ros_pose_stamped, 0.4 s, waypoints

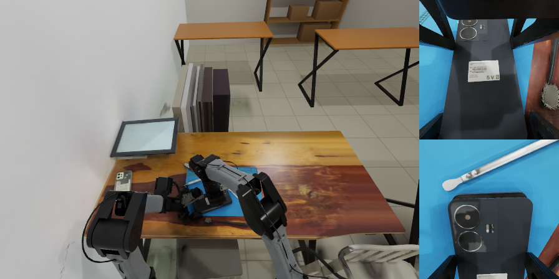R 339 5 34, 5 -14 -99, -95 -33 0, 73. L 306 87 13, 23 -74 -64, -95 -30 0, 91. Camera -67 5 823, 69 3 -72, 2 -100 -3
right_pose: {position: {x: 0.3391, y: 0.0052, z: 0.0336}, orientation: {x: 0.812, y: -0.579, z: 0.063, w: 0.044}}
right_gripper: {position: 0.0727}
left_pose: {position: {x: 0.3059, y: 0.0875, z: 0.0129}, orientation: {x: 0.731, y: -0.533, z: 0.344, w: 0.252}}
left_gripper: {position: 0.0909}

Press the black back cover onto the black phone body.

right_pose: {position: {x: 0.3391, y: 0.0052, z: 0.0336}, orientation: {x: 0.813, y: -0.577, z: 0.060, w: 0.041}}
right_gripper: {position: 0.0317}
left_pose: {position: {x: 0.3059, y: 0.0875, z: 0.0129}, orientation: {x: 0.735, y: -0.529, z: 0.344, w: 0.249}}
left_gripper: {position: 0.0498}
